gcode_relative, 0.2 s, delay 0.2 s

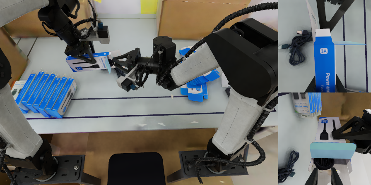R 335 52 139, 30 94 -15, 3 14 99, 21. L 341 136 155, -4 -42 -91, -100 1 4, 22. Camera -75 -8 554, 55 -4 -83, -4 -100 2

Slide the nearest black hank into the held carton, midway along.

T1 G91 G1 X0.5 Y3.0 Z-0.3 A0.0 B0.0 C0.0 S20.3
T2 G91 G1 X0.0 Y0.0 Z0.0 A0.0 B0.0 C0.0 S19.3
